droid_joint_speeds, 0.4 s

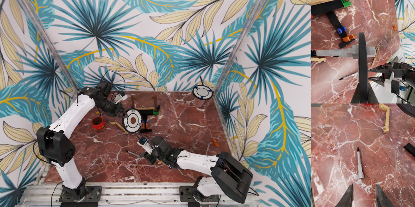R joints 52 78 30 6 -8 -3, 197 -13 86, 33 67 -67, 87 -49 -7, 37. L joints -17 105 102 -72 39 -1, 345 92 232, 0 -66 -75, -36 -70 61, 9. Camera -110 -60 911, 63 -2 -78, 0 -100 2

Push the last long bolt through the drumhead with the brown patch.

[0.05, 0.23, 0.01, 0.21, 0.01, -0.12, 0.60, 0.00, -0.01, 0.00, 0.00, 0.01, 0.01, 1.00]
